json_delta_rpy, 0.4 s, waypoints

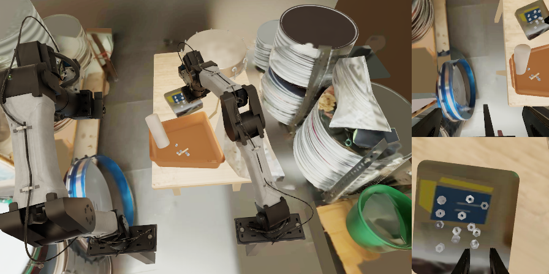R 532 -12 48, 37 22 -90, 50 -87 -1, 23. L 277 271 304, 46 -1 -89, -1 -100 1, 90. Camera -174 -29 833, 54 -3 -84, -7 -100 -1

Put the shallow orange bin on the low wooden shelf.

{"right": {"position": {"x": -30.4, "y": -36.1, "z": 77.2}, "rotation": {"roll": -0.5, "pitch": 0.0, "yaw": 5.8}, "grip": 0.26}, "left": {"position": {"x": -32.7, "y": -78.6, "z": -46.5}, "rotation": {"roll": 17.4, "pitch": 5.3, "yaw": -21.0}, "grip": 0.77}}
